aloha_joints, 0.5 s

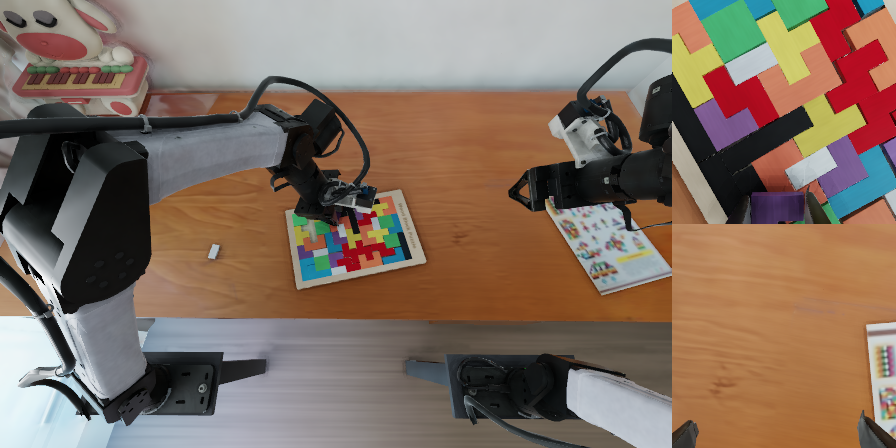R joints -12 76 60 -49 -10 -19, 308 -342 152, 44 9 -89, 17 -98 -1, 92. L joints -35 124 89 -48 24 70, 318 5 28, -13 -41 -90, -96 29 1, 29. Camera 53 -1 558, 42 1 -91, 1 -100 0
[-0.614, 2.163, 1.557, -0.832, 0.427, 1.226, 0.31, -0.203, 1.326, 1.042, -0.855, -0.168, -0.330, 1.00]

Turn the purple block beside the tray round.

[-0.615, 2.167, 1.563, -0.832, 0.431, 1.226, 0.45, -0.203, 1.326, 1.042, -0.854, -0.168, -0.330, 0.99]
